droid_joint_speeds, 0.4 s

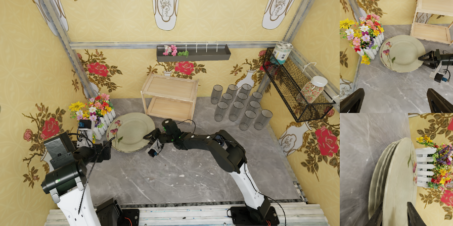R joints 47 133 88 16 -29 -96, 366 190 67, 18 89 -42, 25 37 89, 31. L joints 29 46 73 -70 25 20, 203 336 320, 79 -3 -61, -4 -100 1, 90. Camera -125 61 887, 64 0 -77, -2 -100 -1

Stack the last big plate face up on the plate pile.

[0.02, 0.10, 0.55, -0.96, 0.08, -0.09, 0.65, 0.00, 0.00, 0.00, 0.00, 0.00, 0.00, 0.00]
